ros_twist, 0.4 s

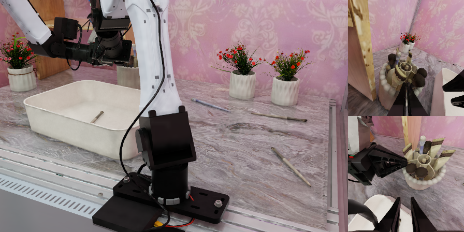R 384 50 140, 68 37 -64, 40 -91 -10, 21. L 468 96 132, 42 -89 -16, -84 -45 30, 4. Camera -438 -509 378, 84 38 -39, 41 -91 0

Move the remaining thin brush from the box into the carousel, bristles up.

right_twist: {linear: {x: -0.116, y: -0.002, z: -0.087}, angular: {x: -0.23, y: 0.44, z: -0.11}}
right_gripper: {position: 0.021}
left_twist: {linear: {x: 0.001, y: 0.001, z: 0.000}, angular: {x: 0.00, y: 0.00, z: 0.00}}
left_gripper: {position: 0.005}
